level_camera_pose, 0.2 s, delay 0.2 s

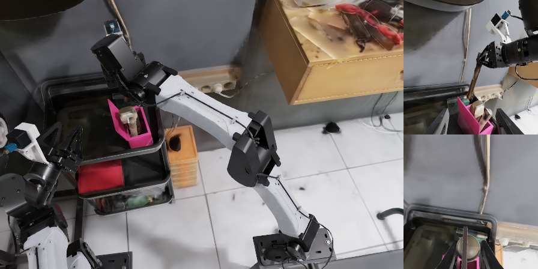R -198 567 571, -33 46 82, 93 1 37, 29. L -298 586 369, 27 -11 96, 94 -20 -29, 57. Camera 848, 2 85 52, 100 -2 0
R450642393467546582593501537029 L426646342527489596594480471057

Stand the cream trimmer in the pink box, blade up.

R451643393469547583593500536000
